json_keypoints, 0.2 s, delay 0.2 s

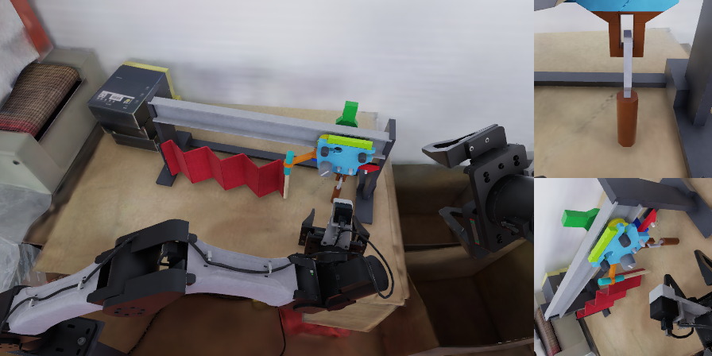R 228 -221 326, 67 38 -64, -46 -47 -76, 91. L 308 -121 55, 98 -2 -22, -2 -100 0, 83. Camera -49 -39 673, 57 10 -81, 17 -99 0
{"right": {"points": [147.4, -266.1, 402.6, 253.1, -194.5, 368.0, 202.2, -246.8, 283.8]}, "left": {"points": [190.8, -119.2, 81.1, 307.1, -172.3, 54.9, 308.8, -69.7, 55.4]}}

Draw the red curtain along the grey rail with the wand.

{"right": {"points": [147.4, -266.1, 402.8, 253.1, -194.3, 368.0, 201.8, -247.1, 283.5]}, "left": {"points": [174.5, -108.8, 121.9, 292.1, -164.3, 96.5, 291.8, -52.3, 97.2]}}
